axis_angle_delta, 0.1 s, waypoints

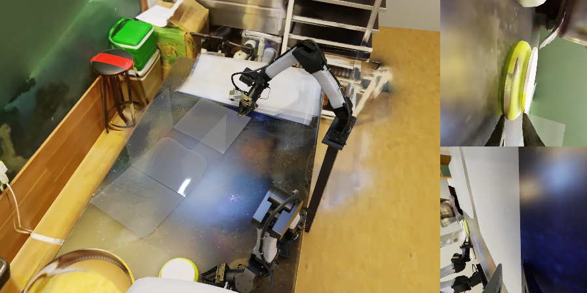R 446 -151 20, 14 81 -57, -9 -57 -82, 20. L 173 611 27, 87 35 -33, 30 14 94, 16. Camera -124 1014 1245, 34 -57 -75, -86 -51 0

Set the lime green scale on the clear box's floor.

right position: 0.0 0.0 0.0; rotation: -0.81 -0.10 -0.58 0.2; gripper: 2.0
left position: 0.8 0.7 0.2; rotation: 0.96 -0.23 -0.17 0.6; gripper: 1.7
